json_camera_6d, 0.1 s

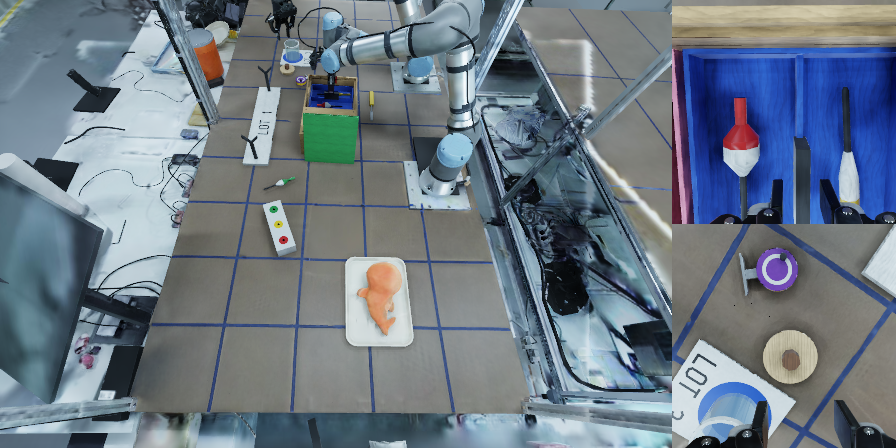R -262 -938 1452, -4 49 87, -83 47 -30, 46. L -22 -627 1374, -3 48 88, 4 -88 48, 28. Camera 1014, 3 -48 -87
{"right": {"position": [-0.262, -0.938, 1.452], "rotation": [0.552, 0.739, -0.387, -0.833, 0.468, -0.295], "gripper": 0.046}, "left": {"position": [-0.022, -0.627, 1.374], "rotation": [-0.999, -0.049, -0.012, 0.037, -0.876, 0.481], "gripper": 0.028}}

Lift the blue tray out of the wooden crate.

{"right": {"position": [-0.263, -0.938, 1.452], "rotation": [0.552, 0.739, -0.387, -0.833, 0.468, -0.296], "gripper": 0.046}, "left": {"position": [-0.023, -0.624, 1.380], "rotation": [-0.999, -0.049, -0.011, 0.037, -0.875, 0.482], "gripper": 0.028}}
